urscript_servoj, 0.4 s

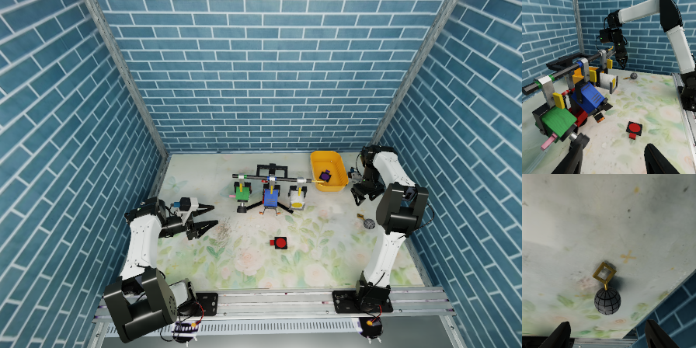R joints -10 121 108 -87 9 -29, 357 -396 103, -21 -12 -97, 34 -94 5, 65. L joints 21 69 51 -77 83 95, 217 209 247, 33 -94 -12, -94 -34 1, 55. Camera -127 61 877, 64 -2 -77, -2 -100 1
servoj([-0.1778, 2.1077, 1.8856, -1.5198, 0.1517, -0.5027]) # right
rq_move(75) # right
servoj([0.3614, 1.2089, 0.8968, -1.3526, 1.4476, 1.6617]) # left
rq_move(103) # left

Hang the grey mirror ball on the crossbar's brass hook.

servoj([-0.2449, 1.9842, 1.5847, -1.3985, 0.1898, -0.6260]) # right
rq_move(69) # right
